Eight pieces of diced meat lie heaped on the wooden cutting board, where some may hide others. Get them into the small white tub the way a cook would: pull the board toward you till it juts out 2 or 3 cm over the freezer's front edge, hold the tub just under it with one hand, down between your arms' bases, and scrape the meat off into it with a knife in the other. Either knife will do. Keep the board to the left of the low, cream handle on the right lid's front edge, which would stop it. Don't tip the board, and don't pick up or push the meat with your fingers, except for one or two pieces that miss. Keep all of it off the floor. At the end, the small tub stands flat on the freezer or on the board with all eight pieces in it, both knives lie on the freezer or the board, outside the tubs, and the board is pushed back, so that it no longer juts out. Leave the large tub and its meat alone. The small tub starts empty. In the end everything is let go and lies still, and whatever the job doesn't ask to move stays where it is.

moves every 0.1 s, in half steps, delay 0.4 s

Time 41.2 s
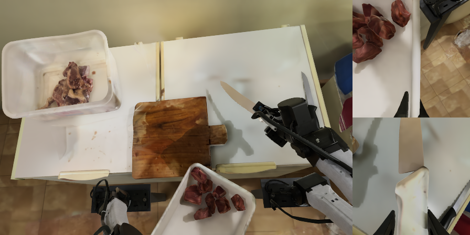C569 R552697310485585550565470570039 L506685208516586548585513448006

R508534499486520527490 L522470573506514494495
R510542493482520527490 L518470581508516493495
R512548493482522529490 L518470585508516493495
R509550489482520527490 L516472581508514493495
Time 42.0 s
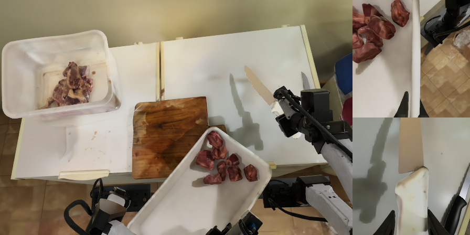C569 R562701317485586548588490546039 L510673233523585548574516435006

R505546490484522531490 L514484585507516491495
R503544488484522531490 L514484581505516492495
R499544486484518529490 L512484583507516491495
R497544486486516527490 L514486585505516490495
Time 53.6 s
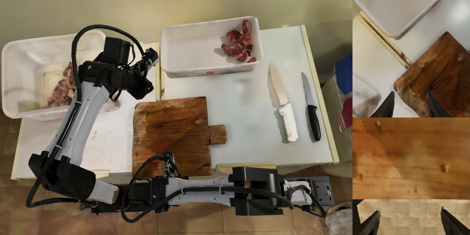C569 R464718262496598521600503505079 L448675339524591534571507430042

R526534556505498486500 L457482489498470500500
R526532578509500485500 L467486492498474500500
R524530599511500485500 L476492496498480500500
R523528615517500485500 L486492501500486500500
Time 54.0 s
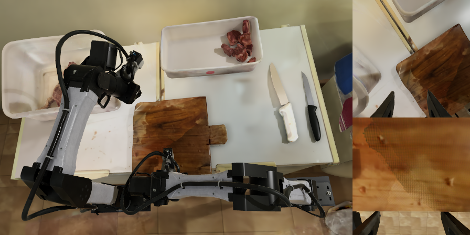C569 R463719265495598519600504504079 L437671331515594531585505447042

R521526617519502487500 L492492503500492500500
R522526611521502484500 L494494504500494500500
R524524584521502484500 L494492506
R527520562519502485500 L497492508502494498500
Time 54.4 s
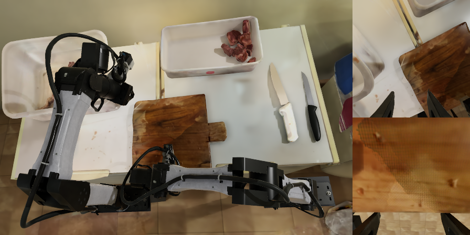C569 R463720267495599513600504505079 L433670329511594531589504455042

R528506528519502485500 L497492508
R531492506517502487500 L499492508
R540468499517502489500 L500494506
R550446492515504491500 L500498504
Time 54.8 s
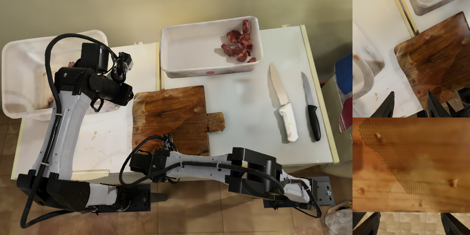C569 R462719277495599513600505505079 L432670329510595530590504457042

R544444493512504495500
R550440496510502499500
R562446501508502495500
R577444504505502492500
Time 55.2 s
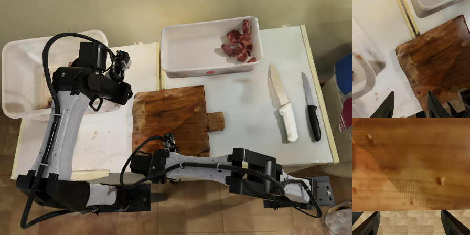C569 R466718277499599517600500505079 L432669329510594531591504459042

R557458506506502494500 L502504502
R553462506506502494500
R557470506505502492500
R559472508505502490500
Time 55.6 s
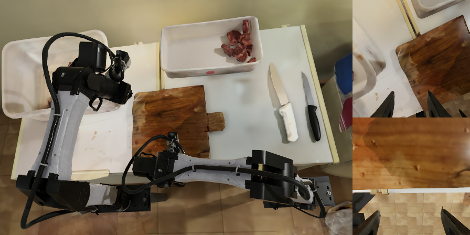C569 R471706276498598519600501505079 L432669329510594532591504459042

R551472508506500494500
R545478511506500494500
R543488511503502492500
R541492511503502490500
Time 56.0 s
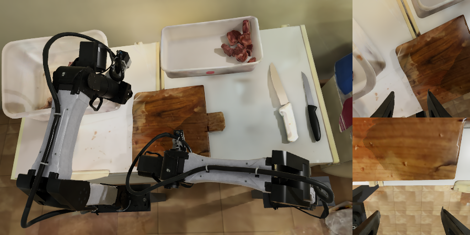C569 R476698275498598520600501505079 L432669330510594531591504459042

R539496509503500490500
R537494509503500492500
R535492507503500492500
R537492509503500492500
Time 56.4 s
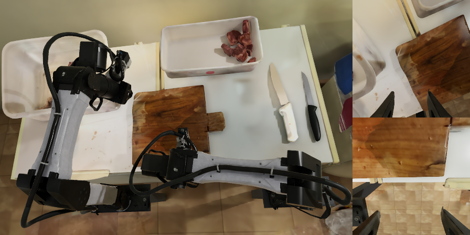C569 R480693275497598520600503505079 L432669330510595531591504459042

R533496508503500492500
R529500508503500492500
R527504508503500492500
R525506508503500492500
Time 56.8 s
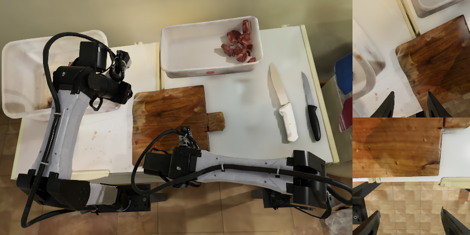C569 R482691276497598520600502504079 L432669330510594531591504459042

R525506508503500492500
R525508506503500492500
R521506506504500494500
R512504505
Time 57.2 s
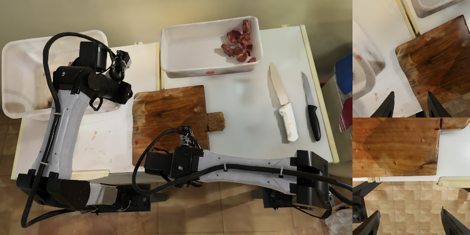C569 R483690276497598520600502504079 L432669330510594531591504459042

R506502504
hold
hold
hold
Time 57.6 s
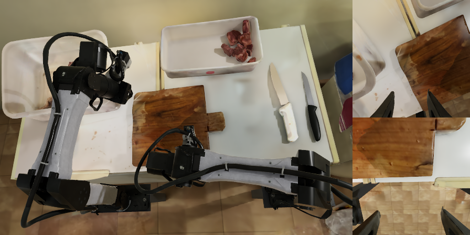C569 R485690276500598521600499504079 L432669330510594531591504459042

hold
hold
hold
hold
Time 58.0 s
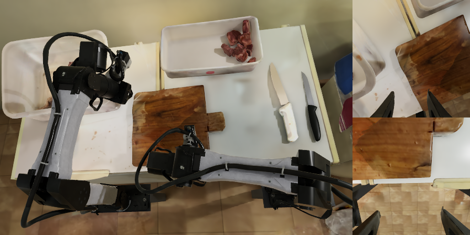C569 R486691277500598521600499504079 L432669330510594531591504459042

hold
hold
hold
hold
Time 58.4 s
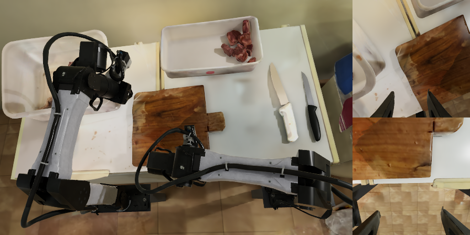C569 R486691277500598521600499504079 L432669330510594531591504459042

hold
hold
hold
hold
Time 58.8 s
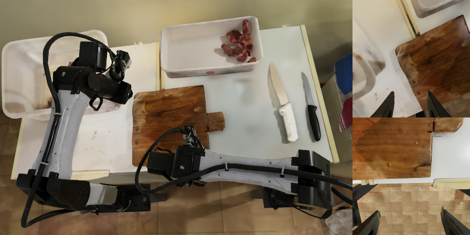C569 R486691277500598521600499504079 L432669330510594531591504459042

done
